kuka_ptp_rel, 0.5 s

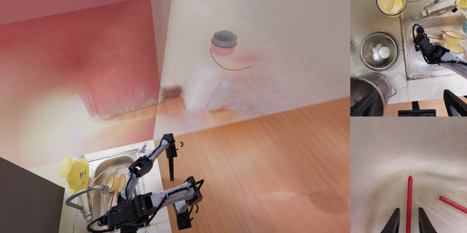R joints 46 166 123 -16 17 25, 464 182 15, 56 15 -81, 28 -96 1, 26. L joints 12 78 98 -84 7 11, 278 267 456, 44 -3 -90, -3 -100 2, 94. Camera 69 383 1334, -11 -60 -79, -98 18 0

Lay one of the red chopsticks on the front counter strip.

R: PTP_REL {A1 -0.02, A2 0.72, A3 0.22, A4 0.49, A5 -0.01, A6 -0.02}
R: GRIP(25.8)
